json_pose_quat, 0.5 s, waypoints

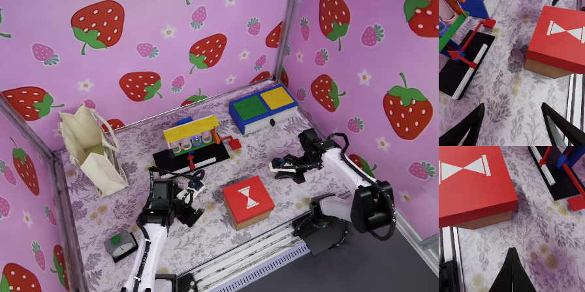R 186 -225 110, 25 61 -76, 95 -31 6, 0. L 218 112 146, 27 -62 -74, -94 -32 -7, 90. Camera -185 196 1096, 50 -24 -83, -43 -90 -1
{"right": {"position": [0.186, -0.225, 0.110], "rotation": [0.183, -0.754, -0.556, -0.298], "gripper": 0.000}, "left": {"position": [0.218, 0.112, 0.146], "rotation": [0.182, 0.752, -0.553, 0.310], "gripper": 0.090}}

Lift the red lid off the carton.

{"right": {"position": [0.153, -0.184, 0.118], "rotation": [0.242, -0.683, -0.637, -0.264]}, "left": {"position": [0.175, 0.052, 0.132], "rotation": [0.222, 0.682, -0.651, 0.249]}}
